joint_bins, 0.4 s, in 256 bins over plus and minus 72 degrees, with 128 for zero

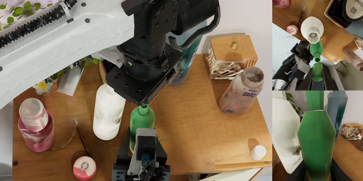R joints 63 135 46 85 48 2, 317 45 64, 96 27 -4, 27 -96 1, 43. L joints -38 118 124 -89 2 -106, 319 52 208, 7 -10 -99, 93 -37 10, 20. Camera -9 13 759, 51 9 -85, 29 -95 8

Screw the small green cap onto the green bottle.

128 128 128 128 128 128 74 128 128 128 128 128 128 13
